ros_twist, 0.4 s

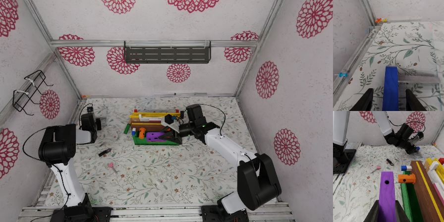R 286 -28 227, 3 94 -35, 100 -3 0, 22. L 510 415 40, 79 36 -49, 28 -93 -23, 49. Camera -117 -51 881, 64 0 -77, -1 -100 -1

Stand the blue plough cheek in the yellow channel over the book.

right_twist: {linear: {x: 0.000, y: 0.000, z: 0.000}, angular: {x: 0.00, y: 0.00, z: 0.00}}
right_gripper: {position: 0.000}
left_twist: {linear: {x: 0.001, y: -0.001, z: 0.001}, angular: {x: -0.01, y: -0.01, z: -0.01}}
left_gripper: {position: 0.050}
